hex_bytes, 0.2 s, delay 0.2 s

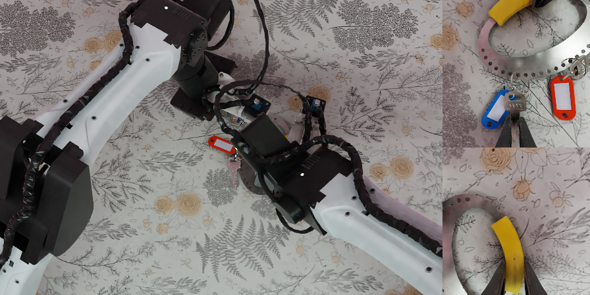R 117 738 131, 10 94 32, 95 -1 -30, 19. L 10 735 226, 38 90 -20, -52 4 -85, 7. Camera 753, 1 98 21, 100 -1 0

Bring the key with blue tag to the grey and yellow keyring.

800800800800800800D6C801805801800800800F83
